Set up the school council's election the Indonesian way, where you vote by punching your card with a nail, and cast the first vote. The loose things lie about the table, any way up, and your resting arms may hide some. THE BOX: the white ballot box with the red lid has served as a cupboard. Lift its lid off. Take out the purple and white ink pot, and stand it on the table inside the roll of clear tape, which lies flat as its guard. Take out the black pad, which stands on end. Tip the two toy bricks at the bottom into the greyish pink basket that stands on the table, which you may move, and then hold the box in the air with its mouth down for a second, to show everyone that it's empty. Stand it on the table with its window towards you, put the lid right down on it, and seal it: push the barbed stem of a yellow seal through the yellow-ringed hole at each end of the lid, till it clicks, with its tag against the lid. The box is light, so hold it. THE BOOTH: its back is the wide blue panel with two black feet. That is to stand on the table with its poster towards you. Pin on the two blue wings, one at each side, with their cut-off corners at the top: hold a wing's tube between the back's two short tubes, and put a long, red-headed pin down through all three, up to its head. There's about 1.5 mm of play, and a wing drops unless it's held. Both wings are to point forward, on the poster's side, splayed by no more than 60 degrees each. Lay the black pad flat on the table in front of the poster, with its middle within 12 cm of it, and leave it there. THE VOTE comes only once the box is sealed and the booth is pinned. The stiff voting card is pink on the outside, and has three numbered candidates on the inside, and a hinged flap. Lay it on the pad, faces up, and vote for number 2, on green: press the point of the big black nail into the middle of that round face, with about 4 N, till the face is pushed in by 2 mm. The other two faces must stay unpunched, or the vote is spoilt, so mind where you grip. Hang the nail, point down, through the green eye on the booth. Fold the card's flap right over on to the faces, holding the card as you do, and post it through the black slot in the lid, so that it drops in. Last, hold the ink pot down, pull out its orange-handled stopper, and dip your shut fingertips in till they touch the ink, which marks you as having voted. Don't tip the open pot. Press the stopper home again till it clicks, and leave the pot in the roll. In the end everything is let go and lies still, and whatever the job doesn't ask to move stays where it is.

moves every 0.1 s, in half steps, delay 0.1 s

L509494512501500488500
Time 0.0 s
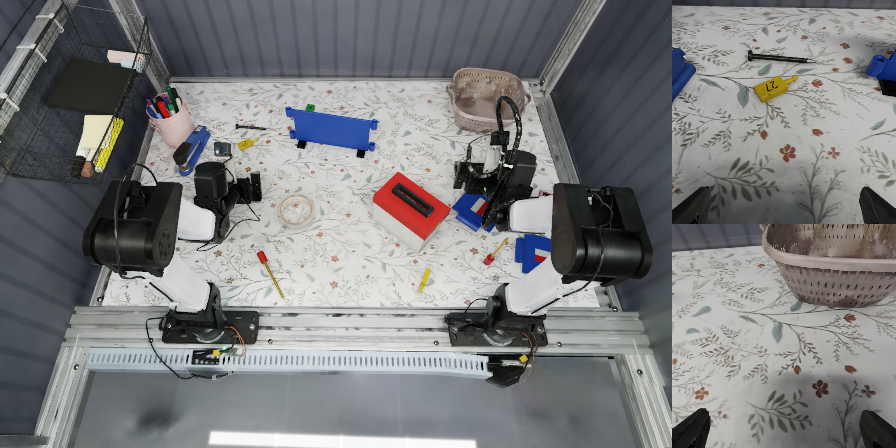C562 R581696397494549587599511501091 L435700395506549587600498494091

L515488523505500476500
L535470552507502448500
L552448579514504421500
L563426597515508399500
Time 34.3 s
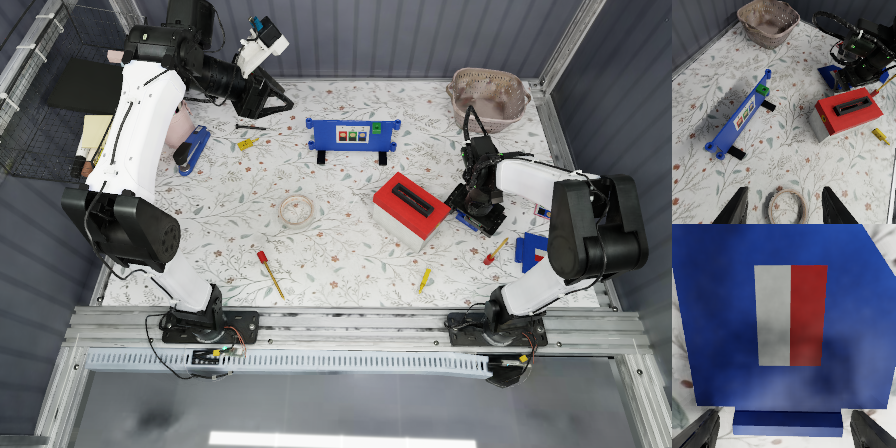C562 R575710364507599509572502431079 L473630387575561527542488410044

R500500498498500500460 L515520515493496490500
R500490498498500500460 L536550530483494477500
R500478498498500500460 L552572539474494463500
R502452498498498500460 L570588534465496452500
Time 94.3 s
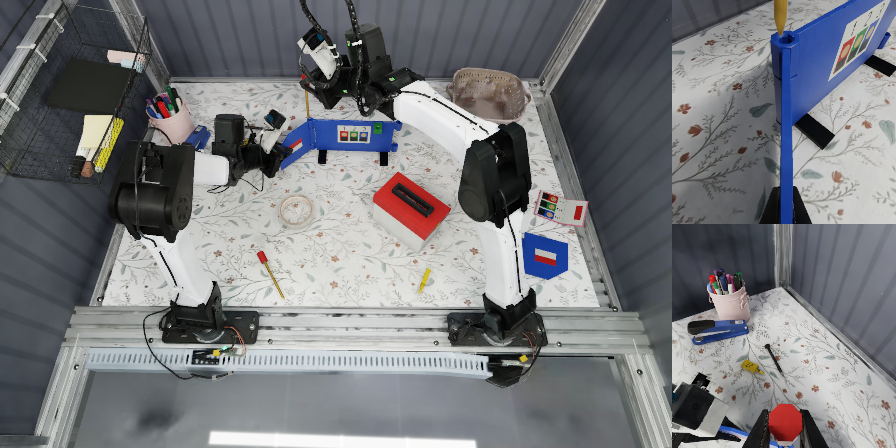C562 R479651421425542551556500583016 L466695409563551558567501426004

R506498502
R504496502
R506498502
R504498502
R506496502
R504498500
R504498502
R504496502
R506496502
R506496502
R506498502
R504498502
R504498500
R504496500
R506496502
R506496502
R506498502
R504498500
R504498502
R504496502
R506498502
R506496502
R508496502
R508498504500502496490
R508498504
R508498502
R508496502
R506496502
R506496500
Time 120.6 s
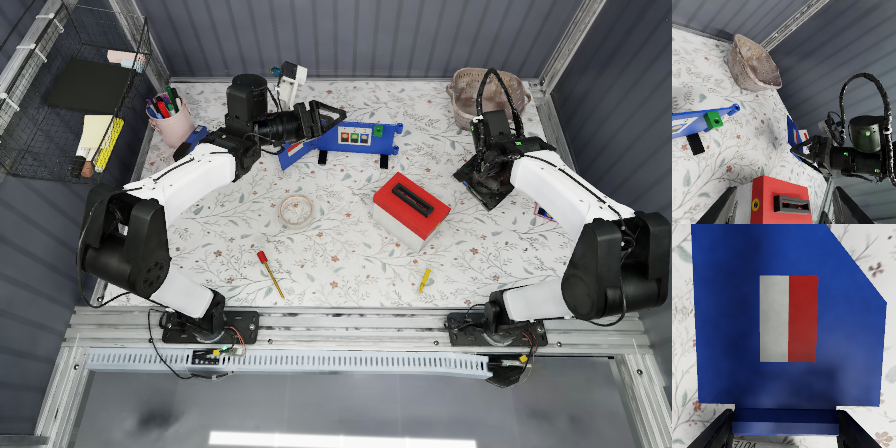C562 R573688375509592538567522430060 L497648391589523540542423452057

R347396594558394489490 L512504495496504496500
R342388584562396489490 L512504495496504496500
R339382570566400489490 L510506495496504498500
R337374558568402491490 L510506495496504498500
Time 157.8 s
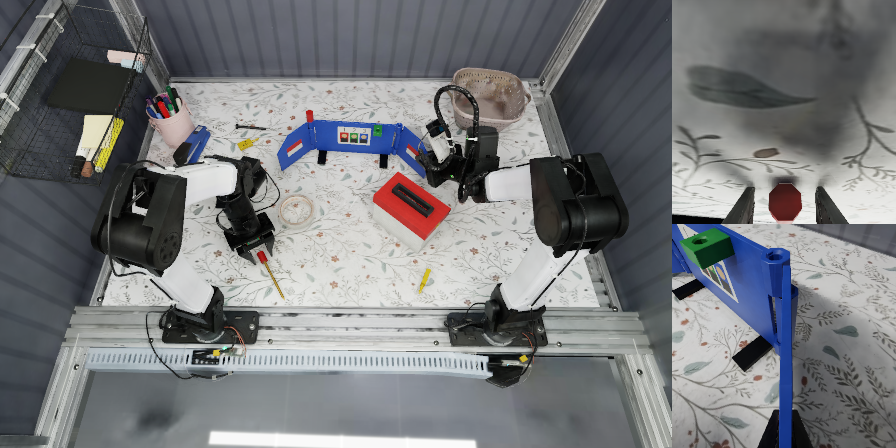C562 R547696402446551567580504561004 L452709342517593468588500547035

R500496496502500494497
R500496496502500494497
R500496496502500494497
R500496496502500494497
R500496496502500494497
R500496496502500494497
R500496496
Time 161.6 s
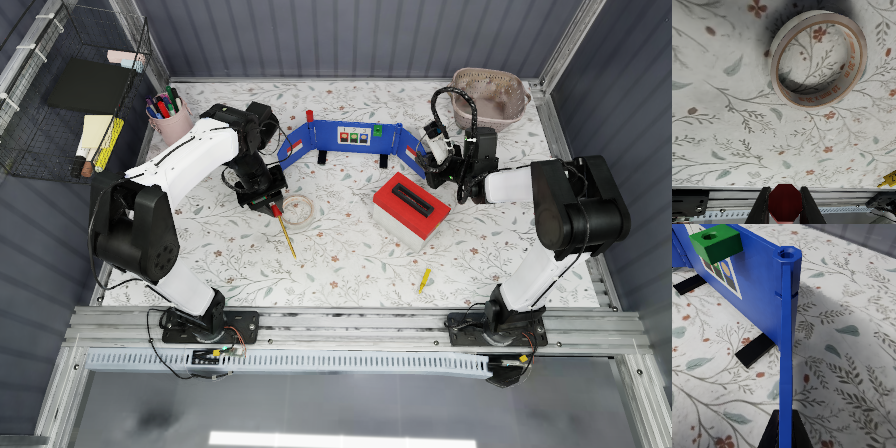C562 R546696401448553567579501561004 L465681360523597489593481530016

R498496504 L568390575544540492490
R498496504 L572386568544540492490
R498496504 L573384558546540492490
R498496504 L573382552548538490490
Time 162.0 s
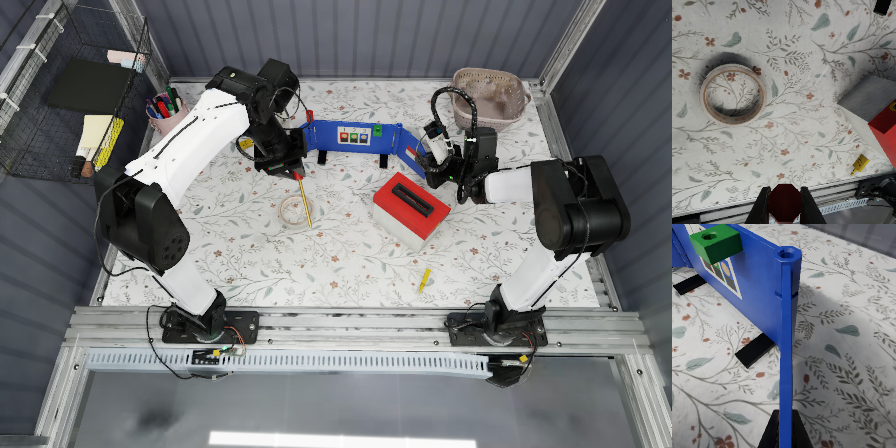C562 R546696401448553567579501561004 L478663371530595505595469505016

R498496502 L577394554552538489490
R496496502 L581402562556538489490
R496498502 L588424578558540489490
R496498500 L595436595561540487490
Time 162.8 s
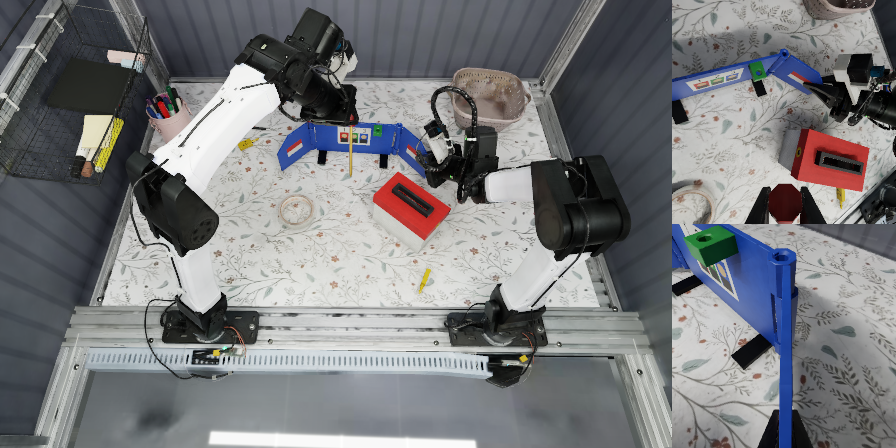C562 R547696402448553568580500560004 L506646390552580531581466453016

L641450639605544475490
L643444631613546472490
L617446604599538475490
L590446583585528478490
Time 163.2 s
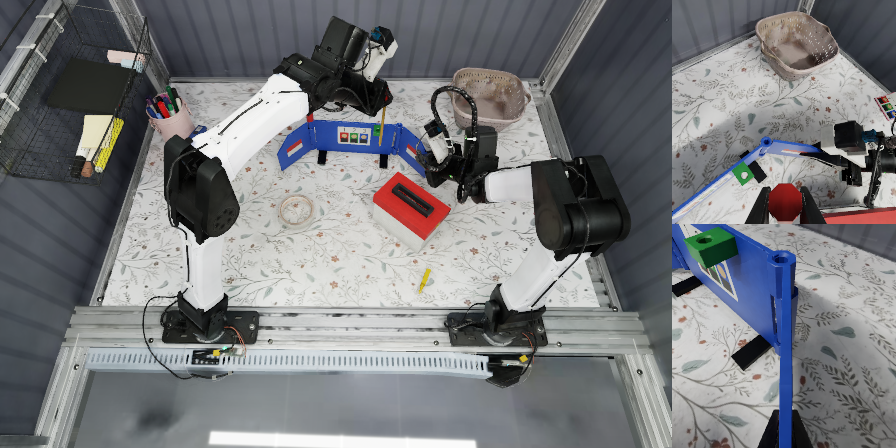C562 R547695402448552568580500560004 L525648406566560545566484426016

L553452557563516481490
L534460538547510484490
L521466527533506486490
L517470521525504489490
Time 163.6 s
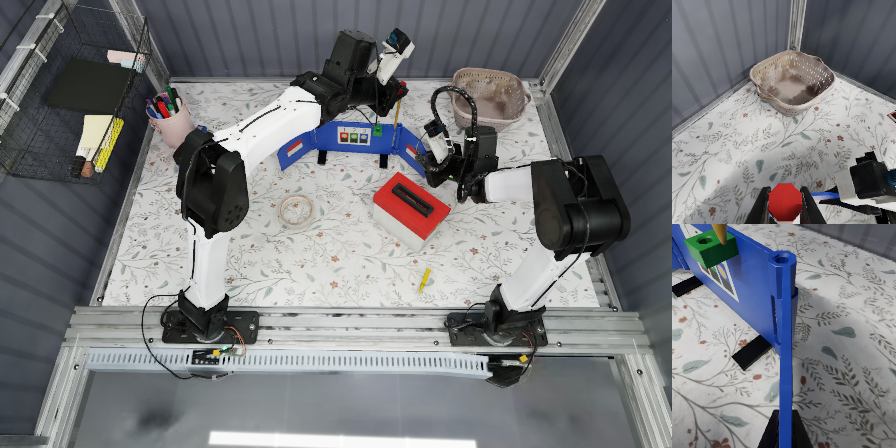C562 R547695402448552568580500560004 L532650413573546551558498419016

L513466519521504489490
L513464517520504491490
L511466515518502491490
L509468516518502493490
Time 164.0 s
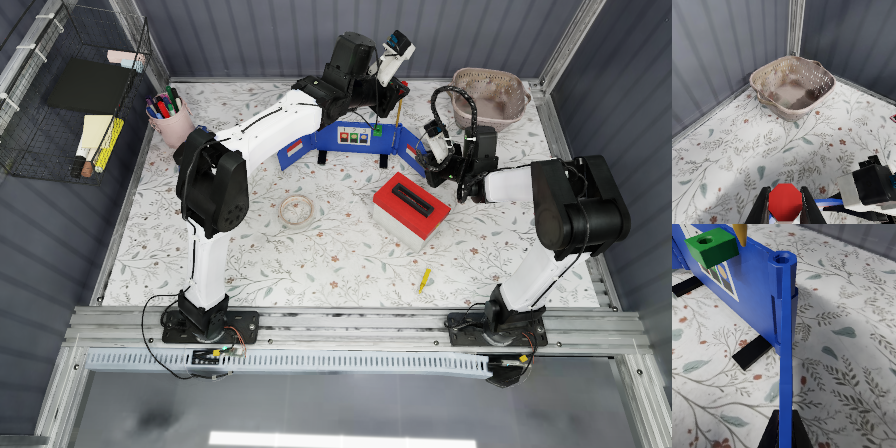C562 R547695402448552568580501560004 L533650413574544552557499418016

L509468516516502493490
L509468516516502493490
L509468516516502493490
L509468516516502493490
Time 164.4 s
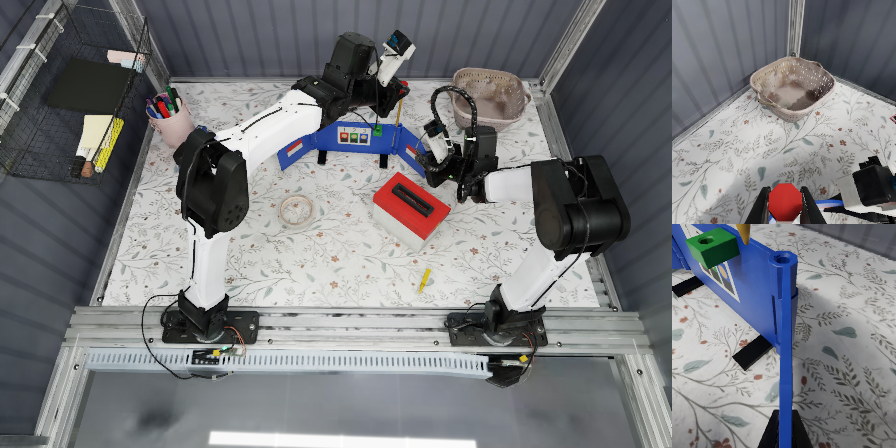C562 R546695402448552568580501561004 L533650413574543552557500418016

L509468516516502493490
L509468516516502493490
L509470516516502493490
L509470516514500493490
L507476514510500493490
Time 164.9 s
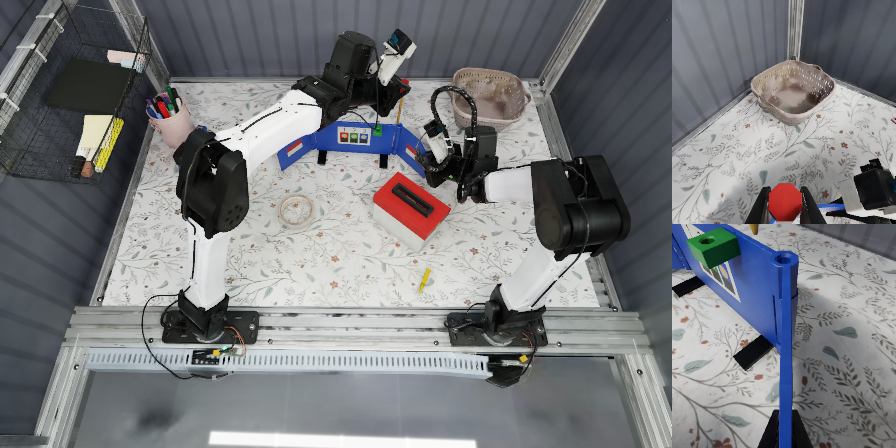C562 R546695402448552567579501561004 L533649414575541552557502418016

L505480512508500496490
L505482512508500496490
L505480510508500496490
L505480510508500496490
L503480510506500496490
L503482510506500496490
L505482510506500496490
L503482510506500496490
L503482510506500496490
L503482510506500496490
L503482510506498496490
L503482510506498496490
L503482510506498496490
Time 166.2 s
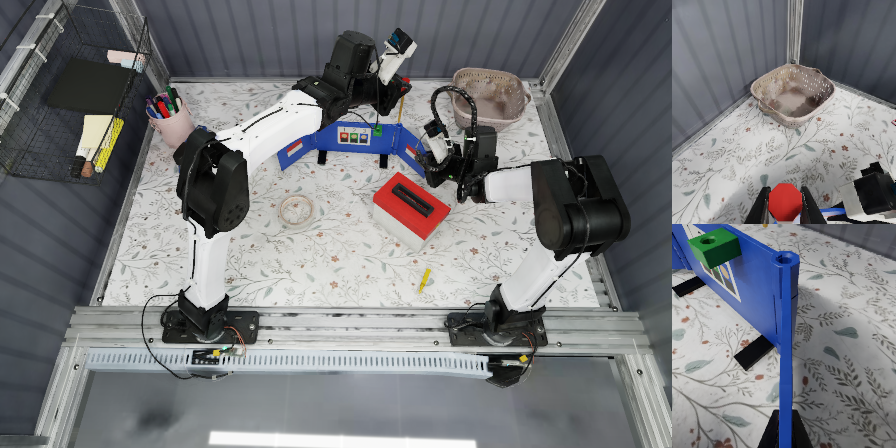C562 R546695402448552567579501561004 L534648414575540552556502417017

L503484510506498496490
L503488510506498496490
L503490510
L503494510
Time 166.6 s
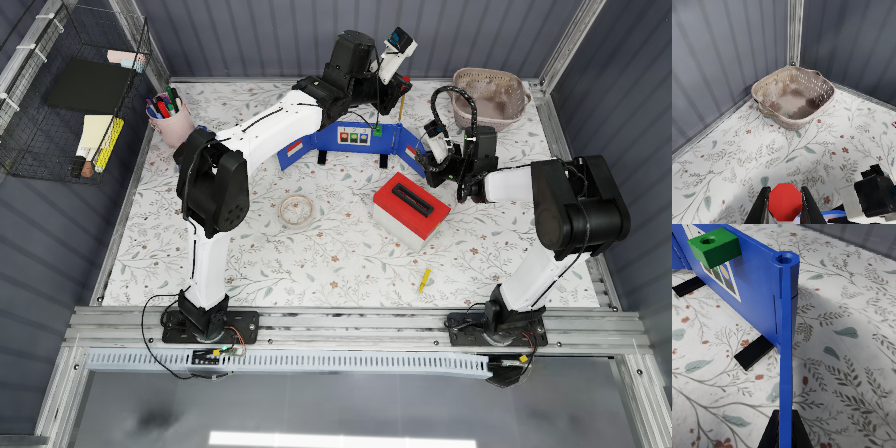C562 R546695402448552567579501561004 L534648414575539553556503417017

L503500510502498498490
L503504510
L503506510
L502504508500498500490
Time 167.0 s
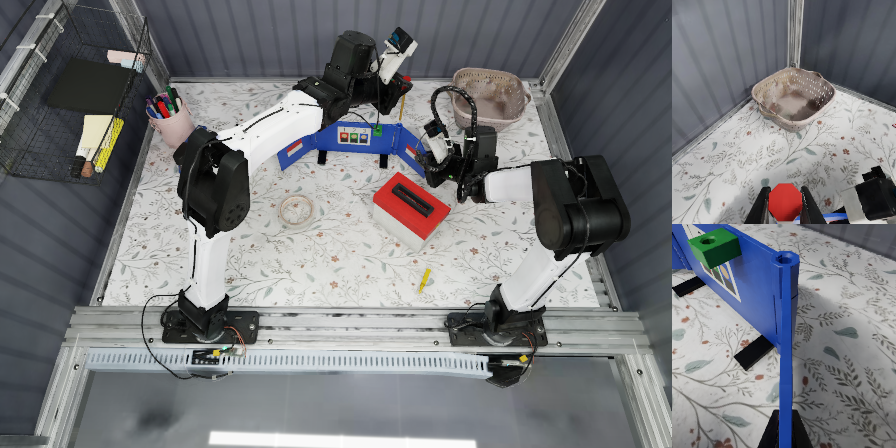C562 R546695402448552567579501561004 L534648414576539553556503417017

L502502508
L502502508
L500502508
L500500508
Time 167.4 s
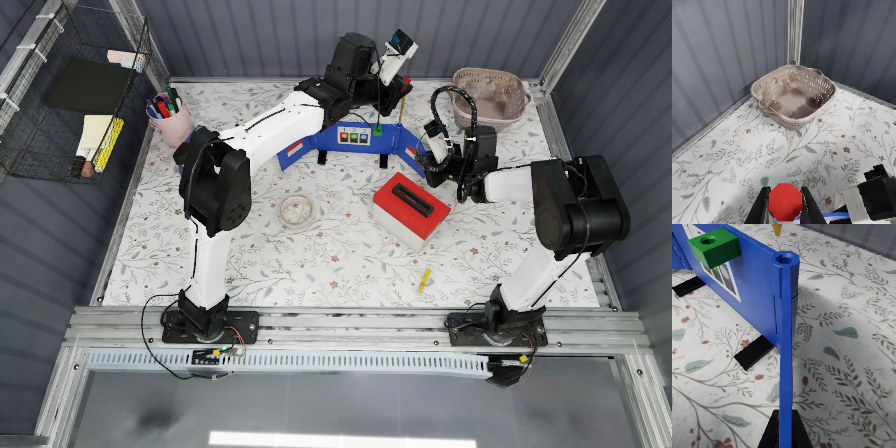C562 R546695402448552567579501561004 L534650415575540553556503417017

L502502508
L502502508500498498490
L500504508
L500502506
L500498506
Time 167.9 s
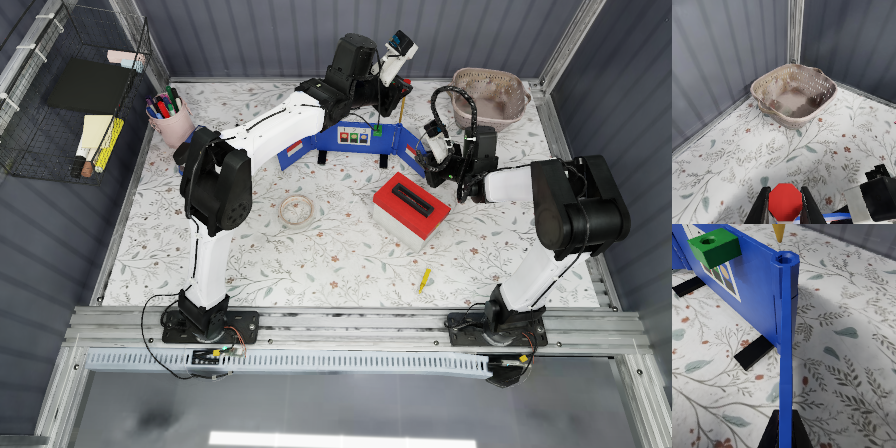C562 R546695402448552567579501561004 L534650415575540552556502417017

L500498506
L500498506
L500498506
L500498506
L500498506
L500498504
L500496504
L498496504
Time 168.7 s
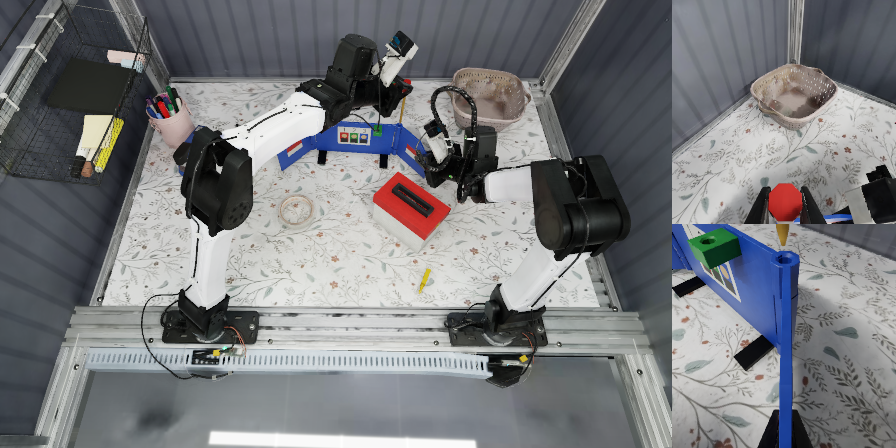C562 R546695402448552567579501561004 L535651415575539553556502417017

L498496502
L498496502
L498496502
L498496502
L498496502
L498496502
L498498502
L498498502
L498498502
L498498502
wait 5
L498500502
L498502504
L500508504498500502490
L502516504
L504522504496500504490
L502526504
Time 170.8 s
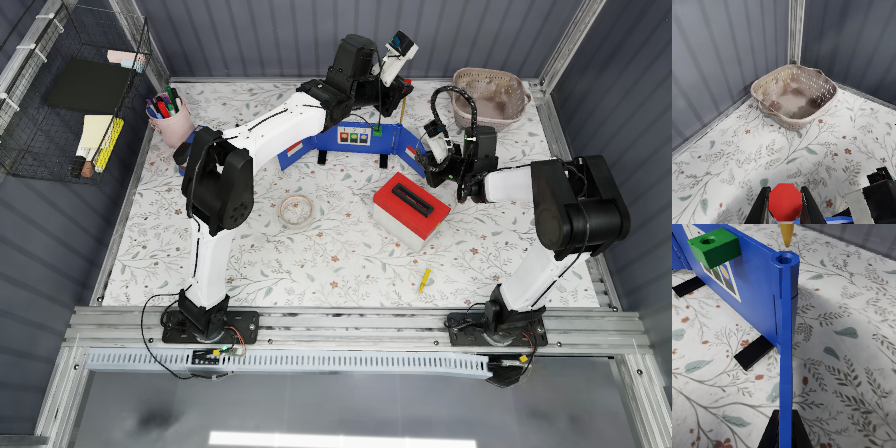C562 R546695402448552567579501561004 L535651416575539553557502418017

L502526504496500504490
L502524504
L502526504496500504490
L502530504496500504490
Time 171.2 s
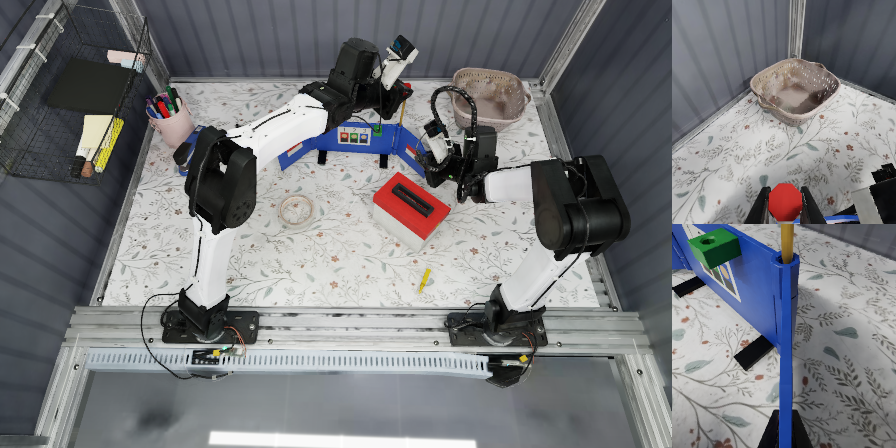C562 R546695402448552567579501561004 L535654416575541552557501418017

L502532504494502504490
L502532504494502504490
L504524502
L504518498
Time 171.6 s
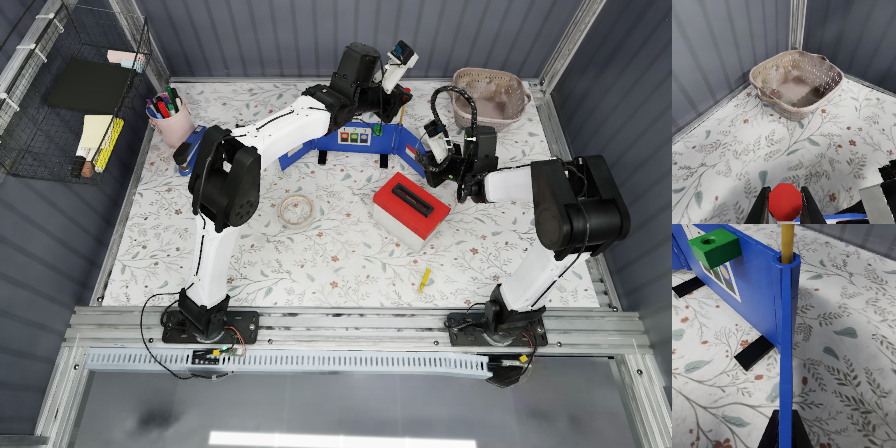C562 R546695402448552567579501561004 L536658417574544552557501418017

L504516498498502502490
L504514498
L502514500
L502516502496502502490
L502516500
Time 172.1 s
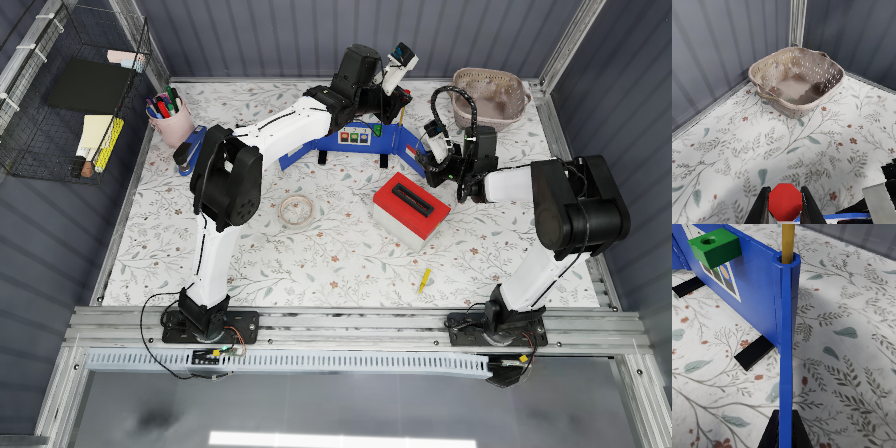C562 R546695402448552567579501561004 L536660417574544551557501418017

L504514500
L502508498
L502504498
L502504498
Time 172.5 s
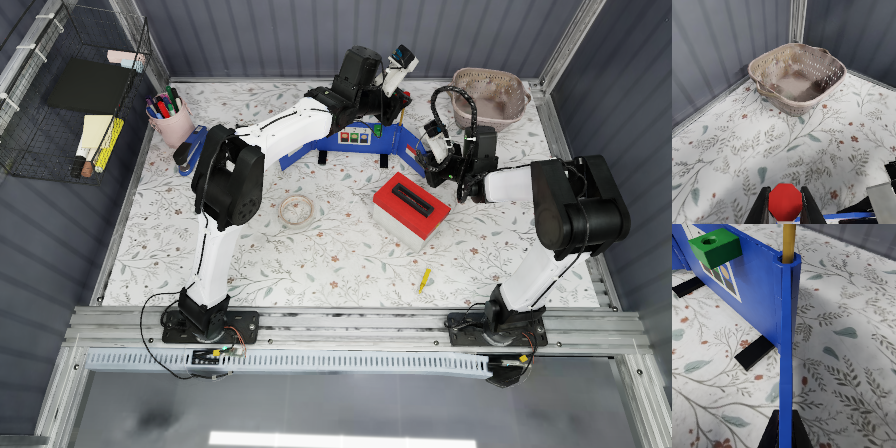C562 R546695402448552567579501561004 L536661417573545551557500418017

L504504496
L502504496
L502504496
L502504498
L502504496
L502504496
L502504496
L502504496
L502504498
L502504496
L504504496
L504504496
L502504498
L502504498
L502504496
L504504496
L502504496
L502504498
L502504498
L504502496
L504508496
L502512496500502500490
L502524496
L500534496502502500490
L500546496504502500490
L498548496506500498490
L498548496
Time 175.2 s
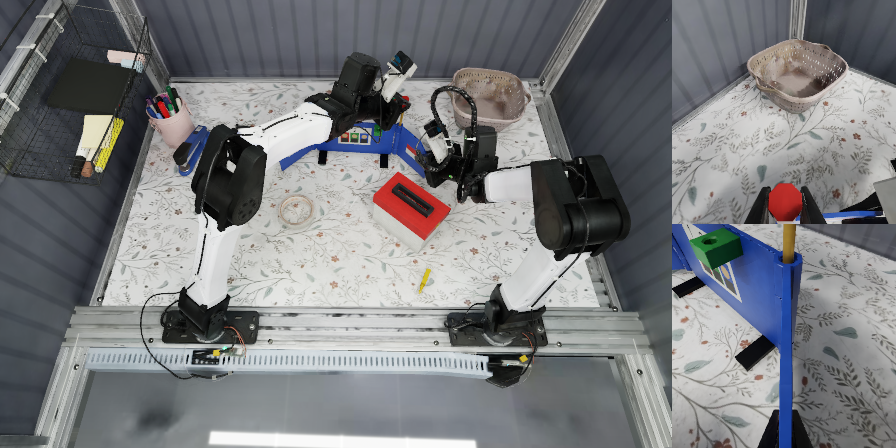C562 R546695402448552567579501561004 L536665417573544551557501418017

L498546498
L498542500
L500544500
L498546500
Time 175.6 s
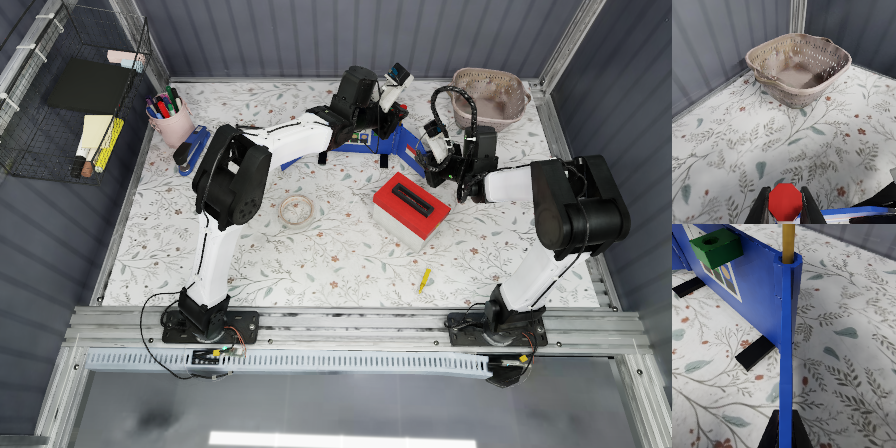C562 R546695402448552567579501561004 L536671417574543552557501418017

L498542500
L498536500
L498530500
L498530500
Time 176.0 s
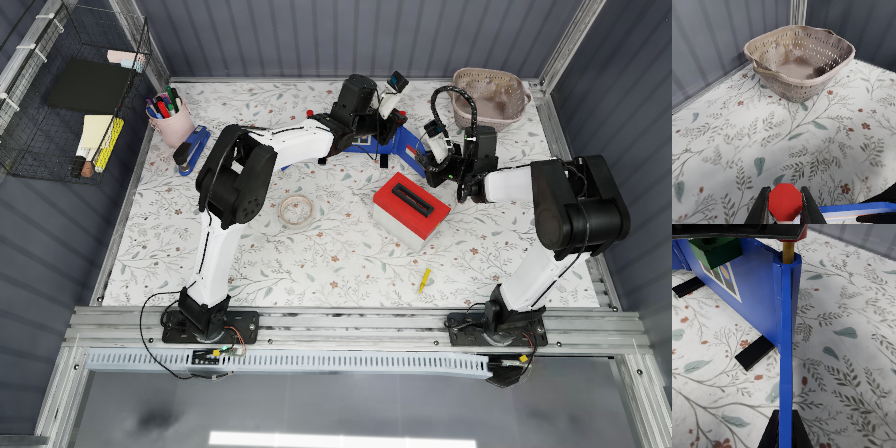C562 R546695402448552567579501561004 L536676417574543552557501418017

L498532500500500502490
L498532498
L498530498
L498528498
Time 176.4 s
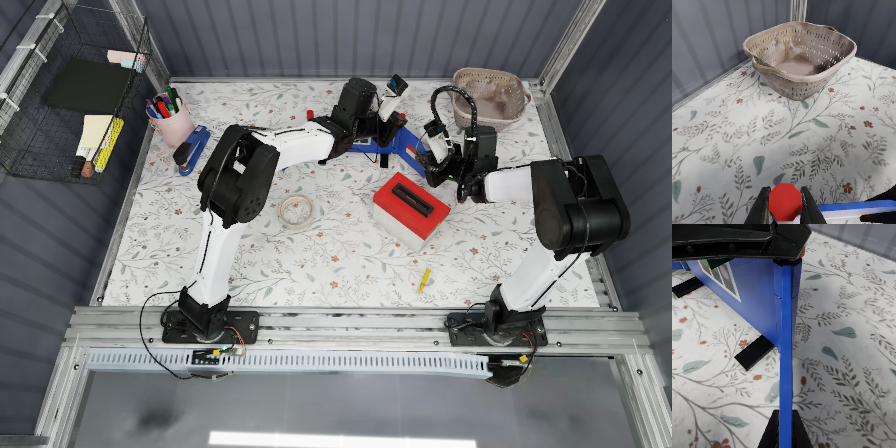C562 R546695402448552568580501560004 L536678417574542552557501418017

L496524498
L496520498
L496520498
L498520496
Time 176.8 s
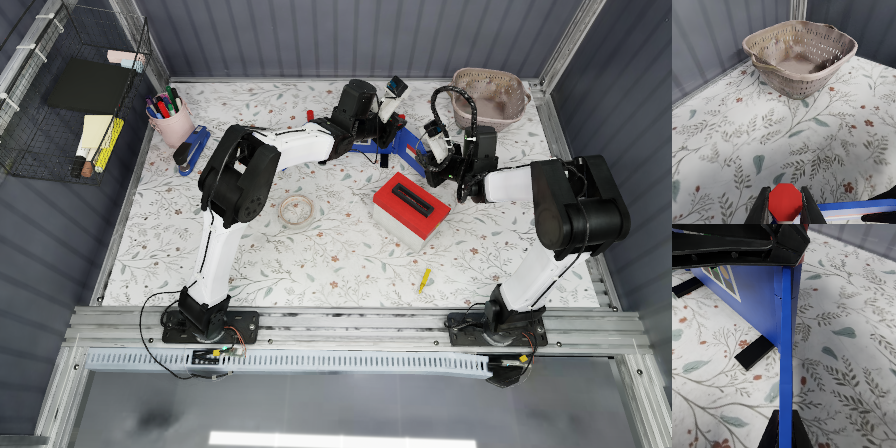C562 R546695402448552568580501560004 L536678417574542552557502418017

L498520496
L498520498
L496520498
L496520498
L496520498
L496520498
L496520498
L498520498
L498520496
L498510500496498506490
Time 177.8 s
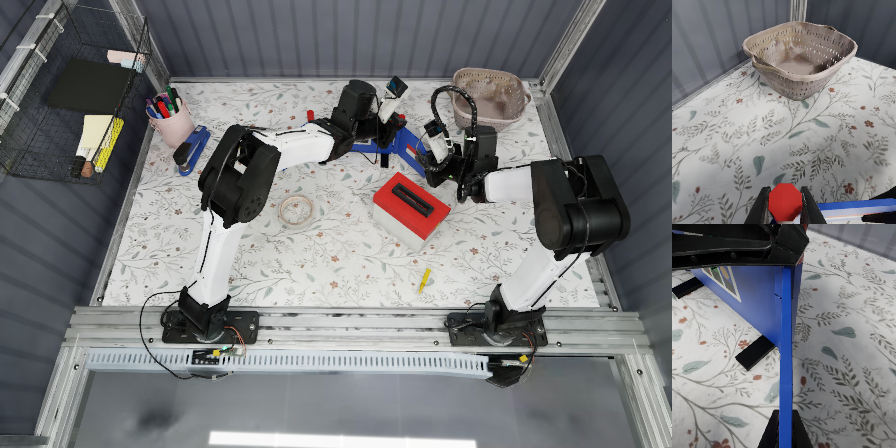C562 R547695402448552568580501560004 L536678417574542552557502418017

L498500502496496506490
L496500502496496506490
L498502502496498506490
L498500502496498506514
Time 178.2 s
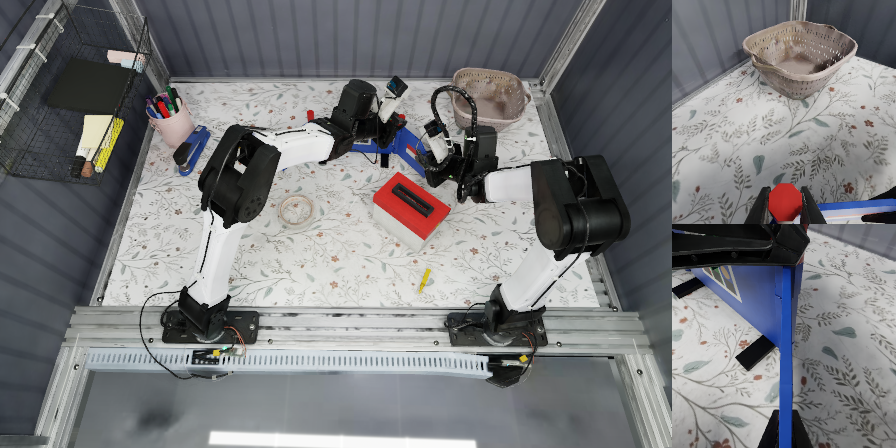C562 R546695402448552568580501560004 L536678417574542552557501418017

L498500502496498504512
L498500502496498504510
hold
hold
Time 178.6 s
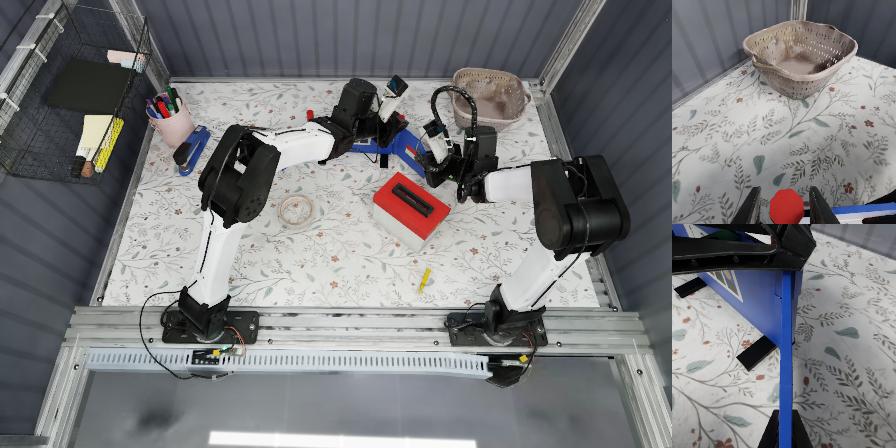C562 R546695401447552567579502561004 L536678417574543552557501418028

hold
L498496500
L498490500
L498474498
L498458498
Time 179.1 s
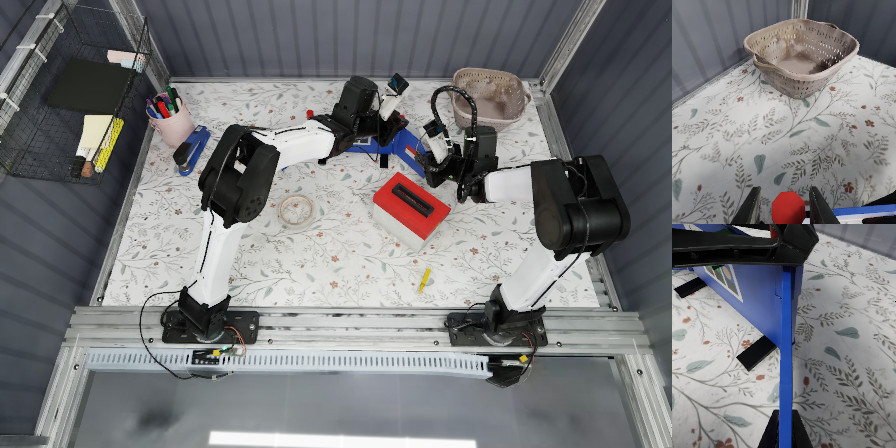C562 R546695401447552567579502561004 L536678417573544552557501418028

L498446498
L498438496
L496444494
L494446492
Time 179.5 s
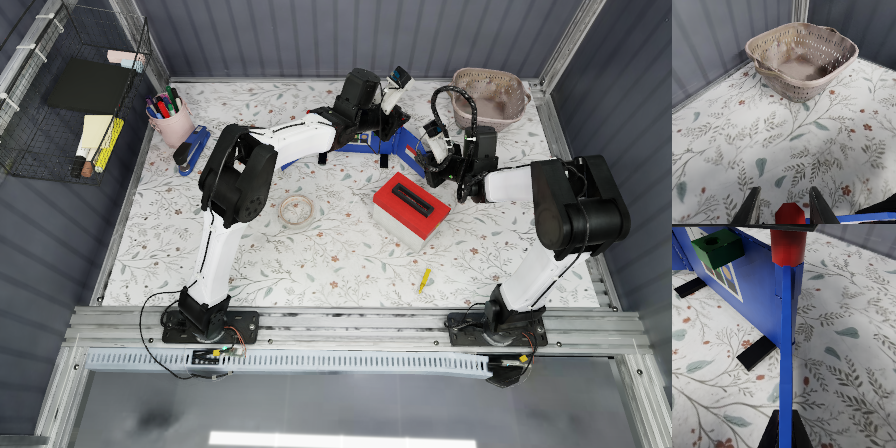C562 R546695401447552567579502561004 L536674418573546551558501418028

L494450492
L494448492
R502500502500500500523 L494448492506500498500
R502500502500500500523 L496448494506500496500
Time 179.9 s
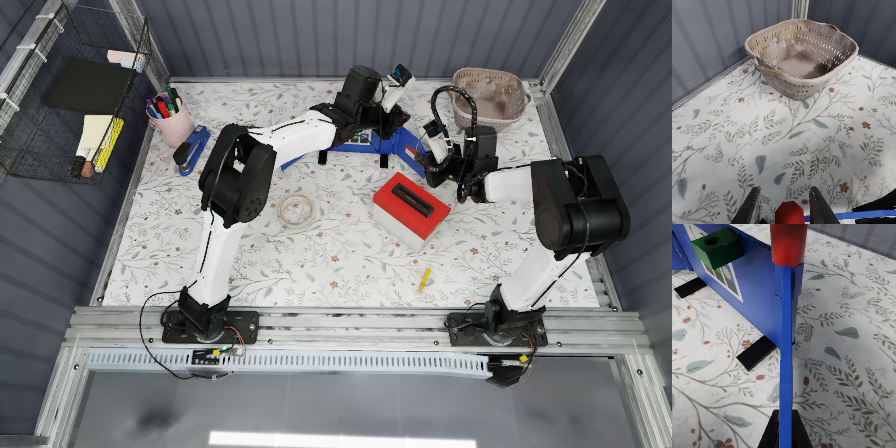C562 R546695402447552567579502561006 L536674418572548551558500418028

R502502500500500500516 L496446494508500496500
R502506498 L496444494508500496500
R502508496 L496444494508500496500
R504510496 L496444494508500496500
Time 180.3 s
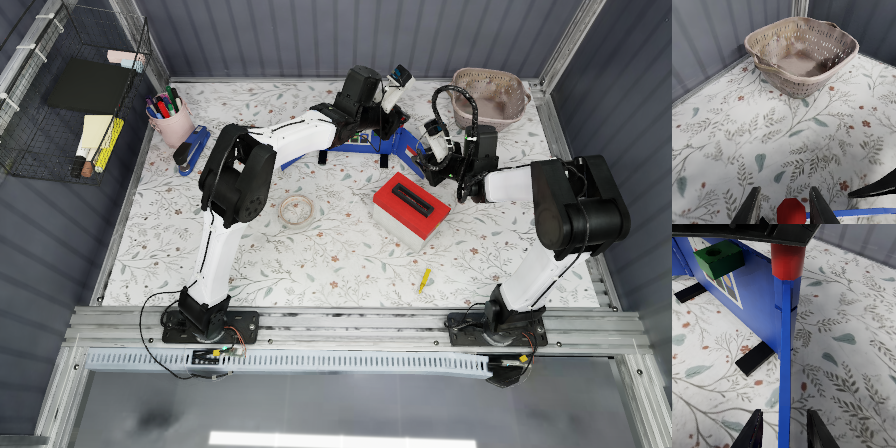C562 R546694402447550568579500561025 L536674418572548550558500418028

R507506488 L496444494508500496500
R513502481494502498500 L496444494508500496500
R526492467494502498500 L498446496508500496500
R537482450494502498500 L498454496508500496500
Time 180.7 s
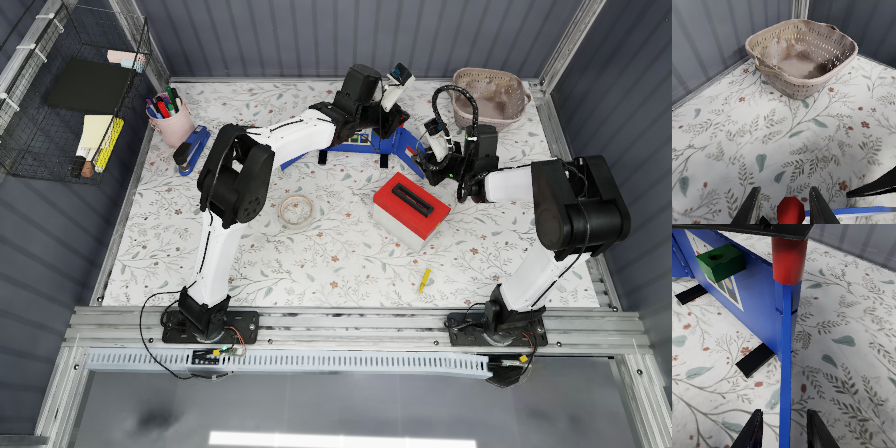C562 R546693402447549569579500561025 L536672418572548551558500418028

R543486438490500499500 L498462496506500496500
R545498436486500497500 L498464494506500496500
R533514444482500497500 L498464494506500496500
R523528449480500499500 L498464494506500496500
